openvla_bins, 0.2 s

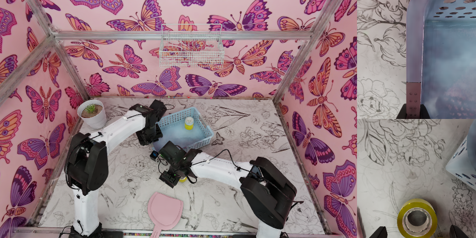R -41 237 792, -34 42 84, 50 -68 53, 66. L -131 104 855, -8 47 88, 90 -34 26, 12. Camera 815, -1 -62 -79

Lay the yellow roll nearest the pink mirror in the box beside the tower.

127 131 132 128 128 128 182 128 128 128 128 128 128 0
